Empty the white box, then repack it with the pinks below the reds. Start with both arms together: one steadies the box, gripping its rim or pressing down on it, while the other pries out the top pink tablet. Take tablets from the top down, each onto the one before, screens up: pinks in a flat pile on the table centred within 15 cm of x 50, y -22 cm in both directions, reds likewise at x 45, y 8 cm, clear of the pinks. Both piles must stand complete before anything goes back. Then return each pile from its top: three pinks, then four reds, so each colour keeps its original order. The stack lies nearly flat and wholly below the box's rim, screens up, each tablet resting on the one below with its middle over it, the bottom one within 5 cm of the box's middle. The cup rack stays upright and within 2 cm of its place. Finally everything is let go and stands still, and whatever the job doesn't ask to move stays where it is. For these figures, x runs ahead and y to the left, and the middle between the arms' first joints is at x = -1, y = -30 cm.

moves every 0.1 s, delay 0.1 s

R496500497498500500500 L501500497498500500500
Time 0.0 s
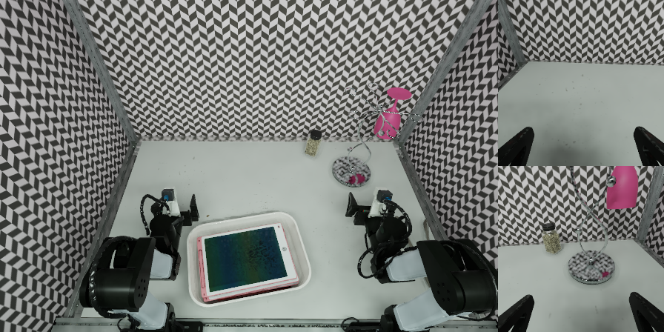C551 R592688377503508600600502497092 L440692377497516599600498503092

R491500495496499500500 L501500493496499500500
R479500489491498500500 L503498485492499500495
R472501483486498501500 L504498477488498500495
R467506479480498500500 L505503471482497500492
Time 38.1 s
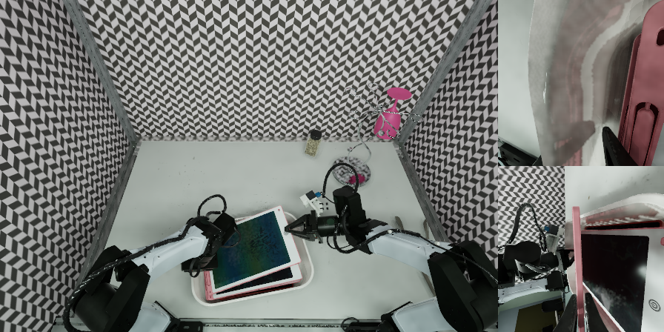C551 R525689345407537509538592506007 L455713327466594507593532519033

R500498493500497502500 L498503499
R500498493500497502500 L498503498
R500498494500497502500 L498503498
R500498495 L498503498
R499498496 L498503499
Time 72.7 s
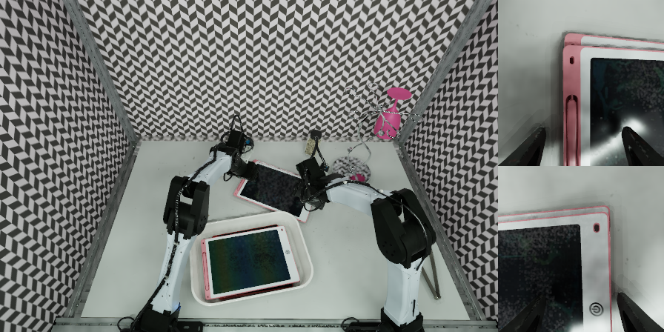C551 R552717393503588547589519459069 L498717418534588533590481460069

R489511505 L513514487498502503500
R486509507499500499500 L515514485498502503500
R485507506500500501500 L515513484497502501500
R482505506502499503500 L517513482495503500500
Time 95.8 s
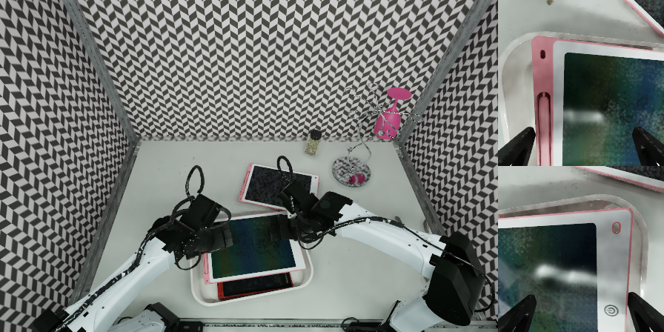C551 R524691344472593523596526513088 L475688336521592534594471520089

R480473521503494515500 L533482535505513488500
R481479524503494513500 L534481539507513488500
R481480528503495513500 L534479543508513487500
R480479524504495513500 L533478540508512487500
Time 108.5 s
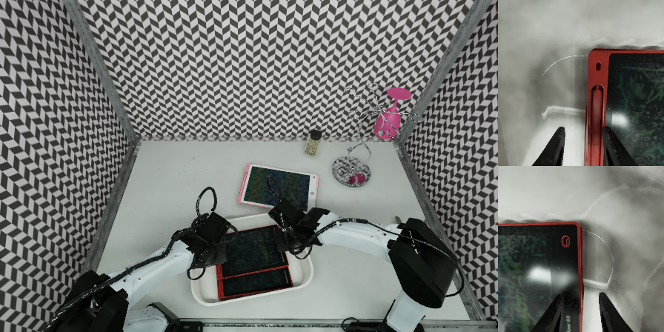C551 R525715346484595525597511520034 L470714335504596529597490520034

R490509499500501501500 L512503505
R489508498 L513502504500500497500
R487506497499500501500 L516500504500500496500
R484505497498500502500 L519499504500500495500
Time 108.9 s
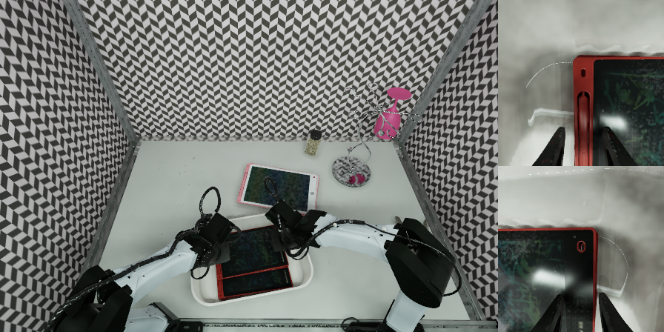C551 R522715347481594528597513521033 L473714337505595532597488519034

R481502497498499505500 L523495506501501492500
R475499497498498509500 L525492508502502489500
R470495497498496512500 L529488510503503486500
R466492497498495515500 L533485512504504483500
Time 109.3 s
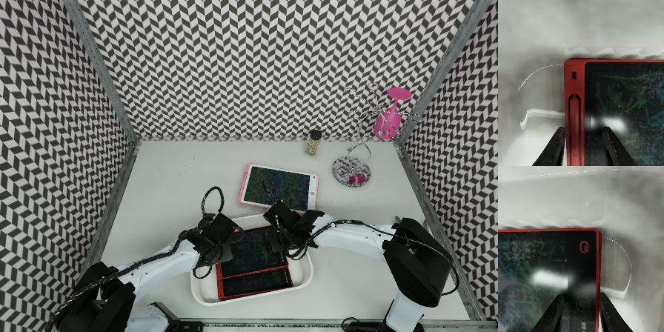C551 R521715347482594528597513520033 L474715337505594533597488520034

R466486497498495517500 L533480512504505481500
R466480496498494518500 L532475512505505480500
R468468496497494520500 L531464511505505479500
R469456496497494521500 L530454509506506479500
R471440496497495521500 L529441509506506479500
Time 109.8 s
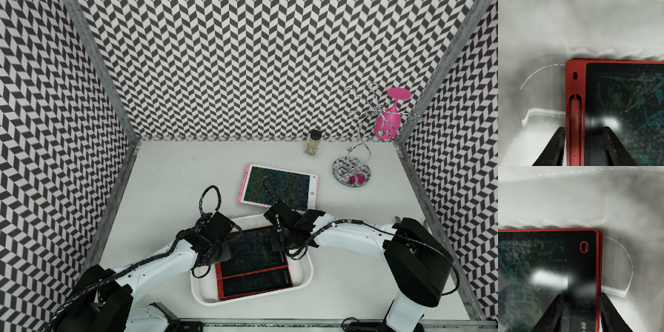C551 R521715346480594526597515520033 L474713337508594532596485521034

R473427498499495520500 L528432509506506480500
R471421503500495519500 L525430511505506482500
R470422505500495519500 L523433510504507483500
R466434512501494518500 L518444517503507484500
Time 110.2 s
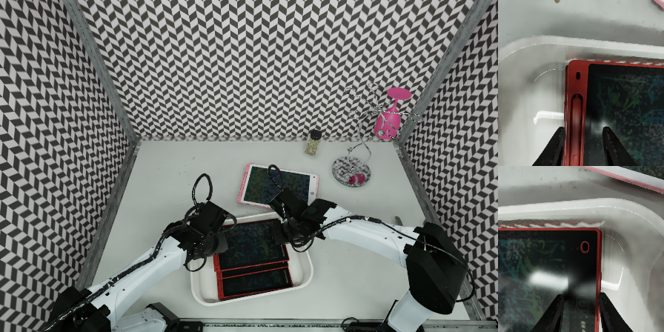C551 R521701347475594525596521519033 L473699339513593536595478522034

R463445517501493518500 L514454523504508484500
R459460526502492517500 L510467532505508485500
R456474532501492515500 L509478538505509487500
R461485526501493513500 L513482533505510488500
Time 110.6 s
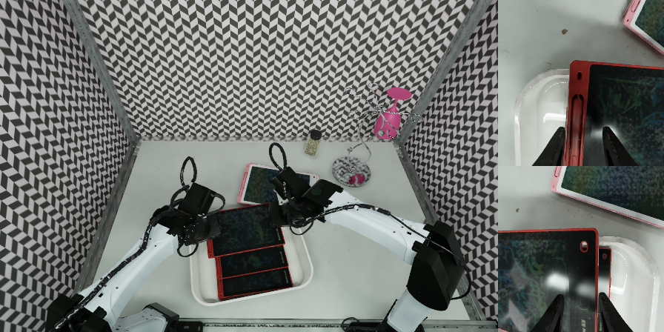C551 R516689355468591526594527519033 L468690346514592536594476525034

R462486528501493513500 L514481538508510487500
R462483531503493513500 L512478544511509487500
R462480531504493514500 L513476543512508487500
R461481532504493514500 L513476547512508487500
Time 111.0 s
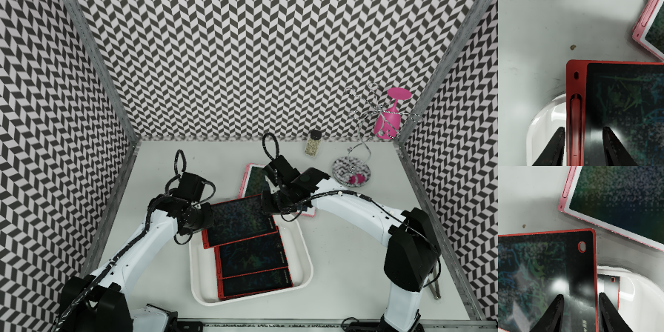C551 R511691365466590526594529520033 L463692354514593534593476526034

R460482532504493513500 L511477549513508488500
R461482530504493513500 L512476546512508488500
R460483529503493513500 L512477548513508488500
R460484529502492513500 L511477549513509488500
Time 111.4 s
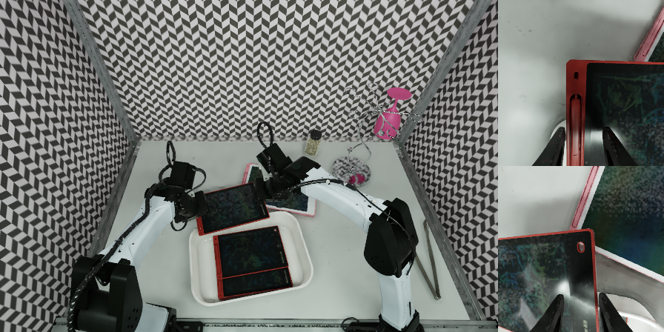C551 R505691376463589529593532521033 L458693364514592537593475527034

R462484525502492512500 L513477546513509487500
R458490520502492512500 L510481544513509488500
R456495515502492511500 L507485541513509488500
R448503508502492512500 L499492534513508489500
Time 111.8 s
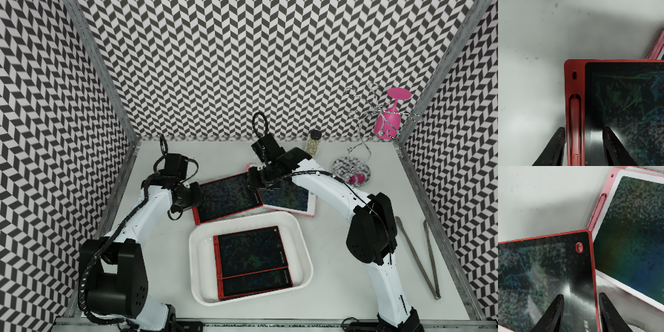C551 R500691387460586531592534521033 L453694373514591539592474528034

R443510500503492511500 L495498527514507490500
R451506492502492510500 L502495520513508491500
R448504489503493511500 L501502512512508492500
R446502490505494512500 L501505509512509492500
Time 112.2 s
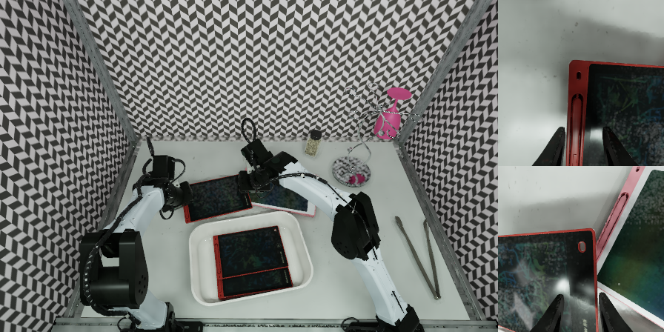C551 R492700388460587529591534524033 L445699377513590542592473529034

R446499492506495513500 L502505507511509492500
R444505490507496513500 L499506506511509492500
R444511490506496512500 L499505507512509492500
R447509491506496512500 L503503508512509492500
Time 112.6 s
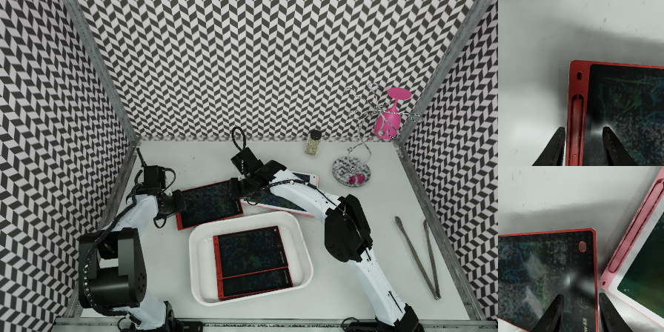C551 R484705386457585531590535526033 L437707374510589544592474531034

R448511491505496511500 L504505508512509492500
R451508492505497511500 L507504511512510493500
R454501493505497512500 L510503512511510492500
R457497494506497511500 L513503513510510493500
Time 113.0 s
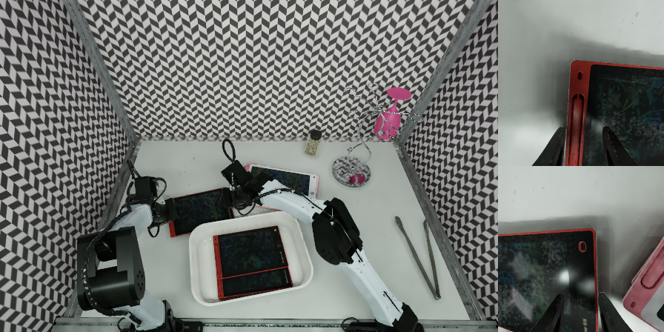C551 R477716384458585531590534527033 L430713371508589546592476532034

R459492496506496512500 L516501514509510493500
R460492496505496512500 L517501513509510493500
R462494495504495511500 L518499512508510493500
R463496492503495511500 L519499511507510493500
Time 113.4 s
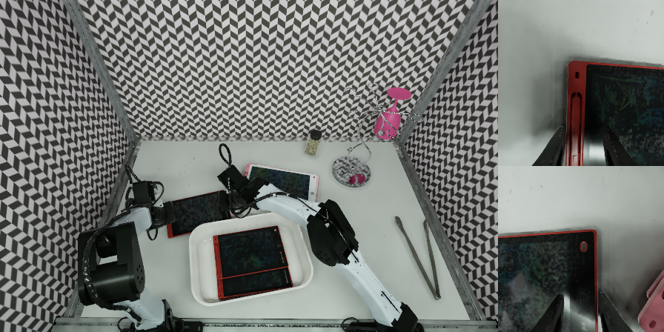C551 R475718385458584535590534527033 L428717372507588547592476531034

R464499489502494510500 L520498511506509494500
R465502488501494509500 L520499510506509494500
R465505486501494509500 L520502508505509494500
R465507485500494508500 L521503507504509494500
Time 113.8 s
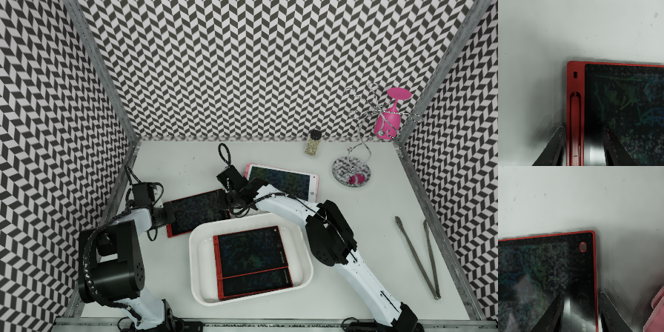C551 R473718386458582538590534527033 L427718373505587549593478529034

R466509483500493508500 L522505506503509493500
R467509482499493507500 L523505504502509493500
R468509481498493507500 L524505503501509492500
R469509480497493507500 L525505501501509491500
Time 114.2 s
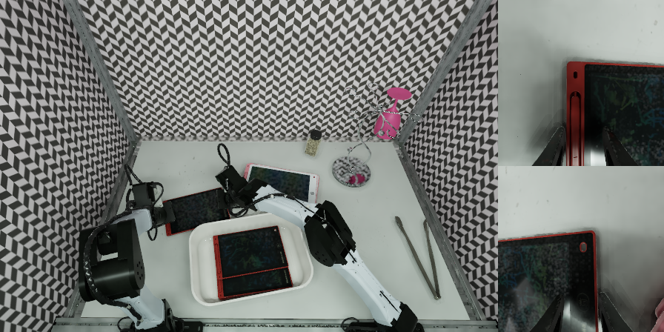C551 R473718388458581540590534527033 L426718374503586551593479529034

R469509479497493507500 L525505500500509491500
R470509479497492507500 L525505500500509491500
R470509479497492507500 L526505500500509491500
R470509479497492507500 L525505500500509491500
R470509479497492507500 L526505500500509491500
R474509481497493506500 L522505499500509492500
R478510483497494505500 L519505498499508492500
R489510488497496503500 L510505496499506494500
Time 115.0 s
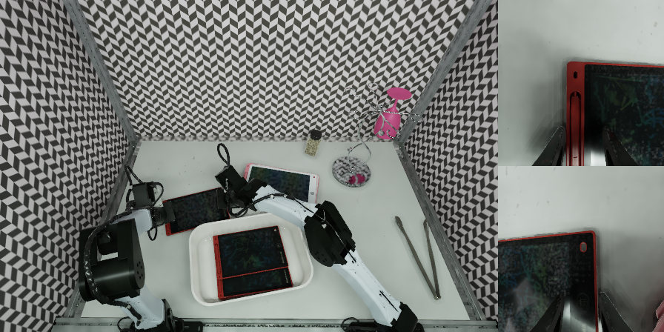C551 R472718388458581540590534527033 L426718374503585552594479529034

R500511493497498500500 L501504494498504496500
R510504497497499498500 L494498492498503498500
R521496500496501495500 L490491491497501499500
R529480499496502494500 L494477490497500501500
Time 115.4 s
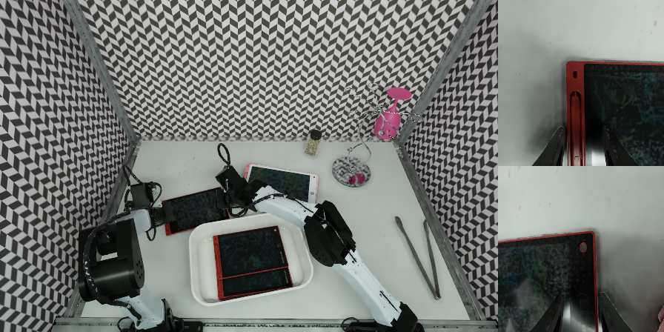C551 R472718388457580541590535527033 L425718374504585552594479527034

R535463497497502493500 L500463490497500501500
R542444496498501494500 L514445492500501502500
R541426496501500497500 L524435495501501502500
R529436498 L523451495
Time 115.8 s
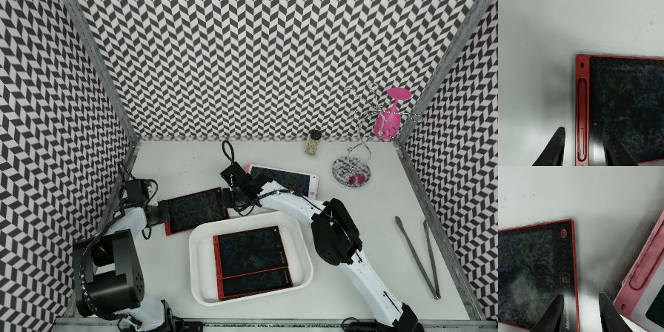C551 R481713386463585537592529525033 L425709370502587549594482529034

R531445491502500499500 L527462487498500500500
R537459483500500496500 L531470479495500499500
R543473474498500494500 L535473474494500500500
R542473473499500495500 L536473474496501499500
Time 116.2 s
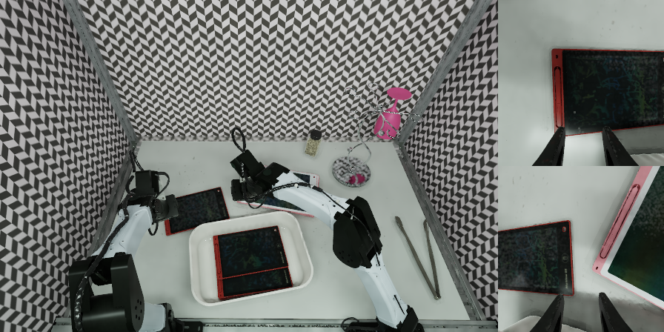C551 R490699382465586537593528525033 L435698367502588547595484526034

R537474477500501496500 L529480475497499499500
R534479477500501496500 L526488473495499499500
R534486476500502496500 L528492472495500499500
R537491472499502494500 L530495469494500499500
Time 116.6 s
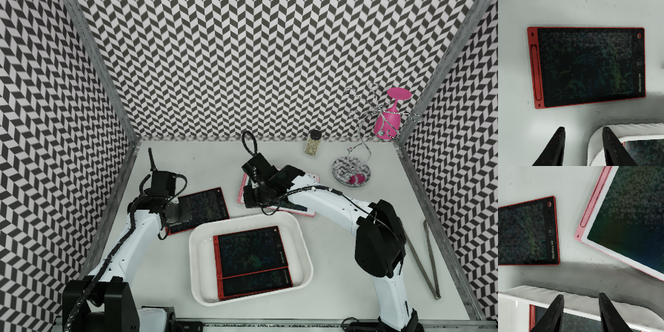C551 R500695372469589533594524524033 L446693360503590543596486523034

R537490471499503495500 L530497467494500499500
R535488472500503495500 L529500466494500499500
R534489471500503495500 L527501466493499499500
R533492470499503495500 L527503466493499499500
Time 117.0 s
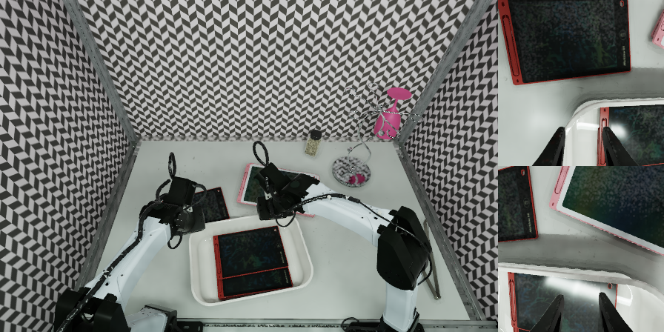C551 R512696362476593529596518522033 L457693351505592538597487519034

R534497469499504495500 L527505467493498499500
R531498473499504496500 L522506470494498499500
R526508478499504496500 L517514475495497499500
R520513485500504497500 L512520480496497499500
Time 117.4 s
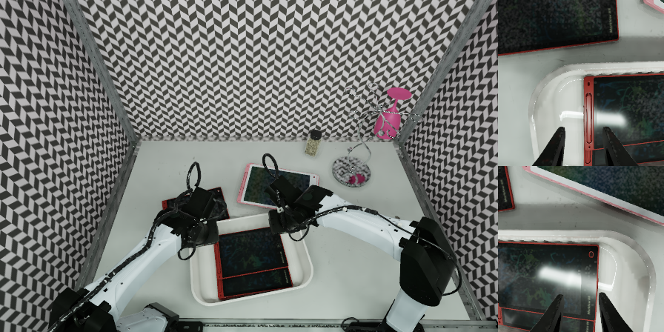C551 R521698351481595525597514521033 L467695341506595532598488516034

R516515490501504498500 L509520485498497500500
R509513497503503500500 L507517494500497499500
R502507503505503502500 L506514501502497498500
R498504507505502503500 L504514504502497498500
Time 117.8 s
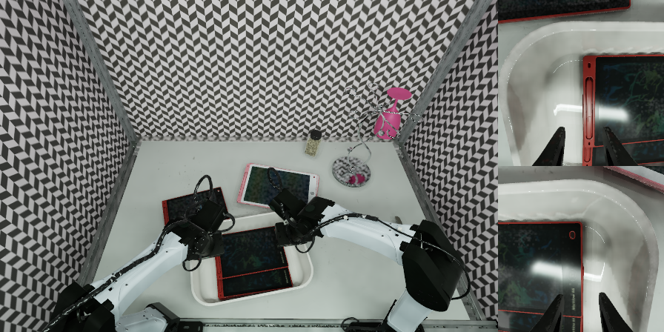C551 R527706345486597521598510519033 L469703336505596528598490517034

R498503508505502503500 L503513504502498498500
R499503507505502502500 L503509504502499498500
R500502506504502502500 L503506504502499498500
R500502506503502501500 L503505504
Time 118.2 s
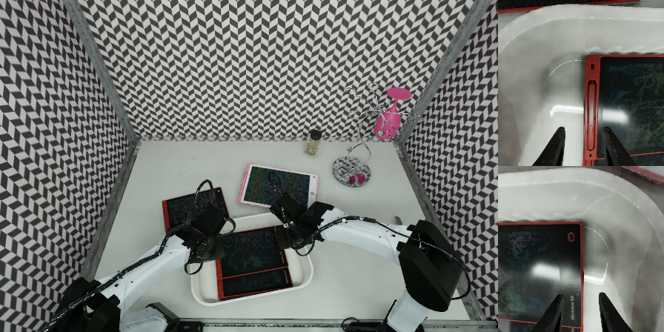C551 R526710345485596523598511519033 L469707336505596528598490518034

R499502506503502501500 L503506503
R500504506503502501500 L502507502
R501507505502502500500 L502507502
R501505504 L502504502
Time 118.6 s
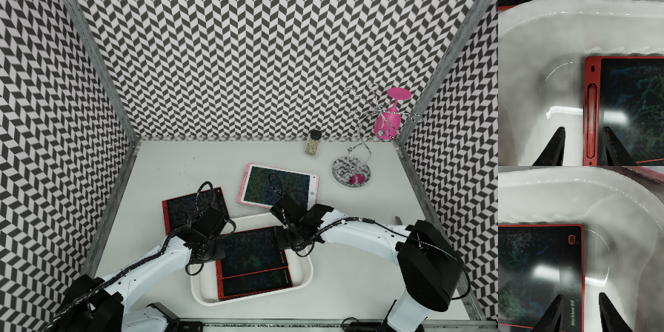C551 R526711346483596524597512519033 L469710336505596528598489518034

R501502505502502500500 L502501502
R501501504 L502499502
R502501504
R502500504
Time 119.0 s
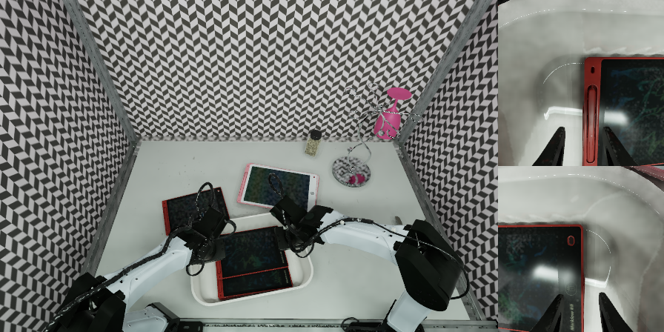C551 R526712346483595525597513519033 L470711336505596529598489518034

R502499504
R502500504
R502500504
R502500504
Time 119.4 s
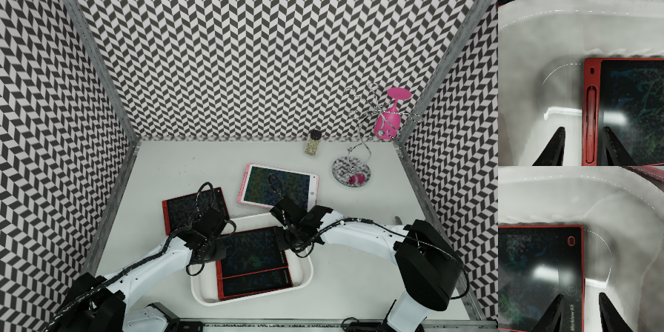C551 R526712346483595525597513519033 L470711337505596529598489519034

R502500503
R502500503
R502500503
R503500503
R503500503
R502500503
R502500503
R502500502
R502500502
R502500502
R502500502
R502500502
R502500502
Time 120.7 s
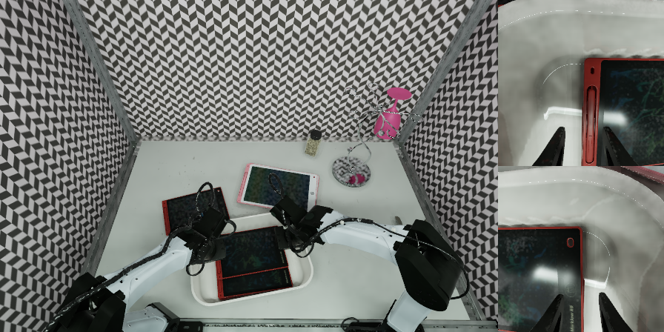C551 R526712346483595526597512519033 L470711337505595529598489519034

R501500502
R501502501 L500501500
R500504500 L501503500
R499508499 L501507499
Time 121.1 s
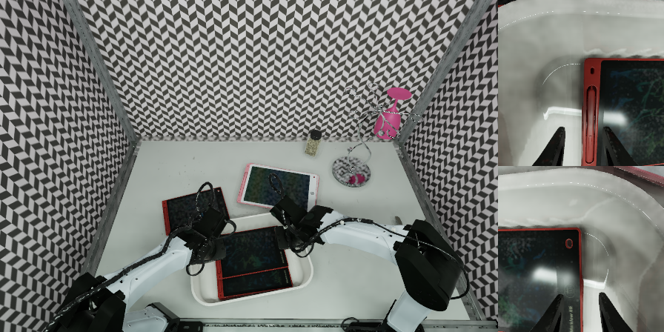C551 R526712347483595526598512518033 L470711337506595529598489519034

R498512499 L501511498
R497515499 L501516496
R496515498 L502517496
R493512498 L505514498
